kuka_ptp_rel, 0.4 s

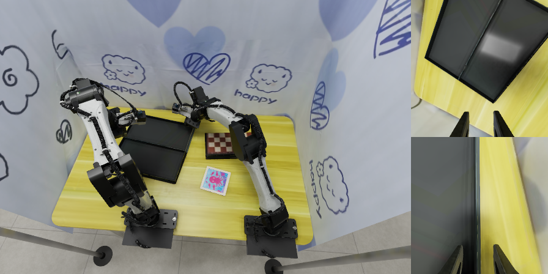R joints 34 140 114 -33 -17 -43, 459 142 42, 24 52 -82, 97 -18 17, 34. L joints 33 83 88 -85 14 102, 248 343 236, 28 -10 -95, -91 -34 -24, 26. Camera -185 24 889, 55 2 -83, 7 -100 2

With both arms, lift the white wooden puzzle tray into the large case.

R: PTP_REL {A1 -0.02, A2 -0.20, A3 -0.34, A4 0.47, A5 -0.12, A6 0.07}
R: GRIP(34.0)
L: GRIP(27.3)
